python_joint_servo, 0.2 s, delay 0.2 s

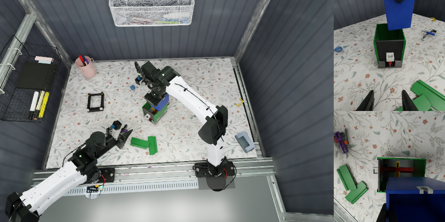R joints 44 111 116 -79 -2 -7, 301 -10 213, 18 23 -96, 77 -63 -1, 4. L joints -43 28 10 -3 0 0, 192 123 135, 68 -64 -35, -69 -72 -1, 36. Camera -146 -48 965, 46 -3 -89, -5 -100 0
right.servo_j([0.769, 1.935, 2.033, -1.377, -0.041, -0.121])
right.gripper.move(0.004)
left.servo_j([-0.747, 0.490, 0.172, -0.047, -0.004, 0.008])
left.gripper.move(0.036)

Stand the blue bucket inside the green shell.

right.servo_j([0.792, 1.938, 2.030, -1.291, -0.021, -0.057])
right.gripper.move(0.000)
left.gripper.move(0.037)
